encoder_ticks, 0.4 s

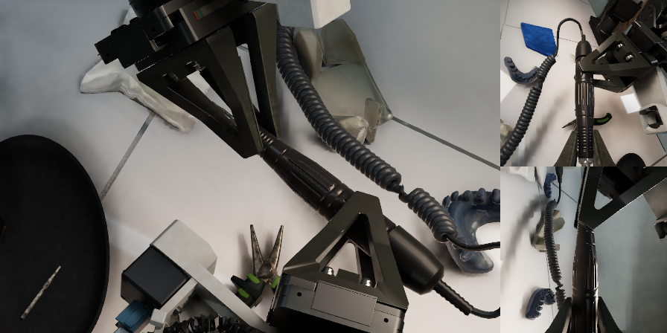R joints 79 101 24 51 65 -63, 208 -27 106, 96 21 -18, 19 -3 98, 22. L joints -22 114 72 -63 63 76, 233 52 107, -44 -78 -45, -86 24 45, 14. Camera -24 -77 753, 34 17 -93, 47 -88 1
2950,3193,2324,2630,2783,1329,22,1792,3346,2873,1336,2761,2913,14

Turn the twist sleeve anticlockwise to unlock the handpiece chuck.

2954,3245,2311,2767,2799,1254,0,1792,3345,2874,1333,2757,2916,0
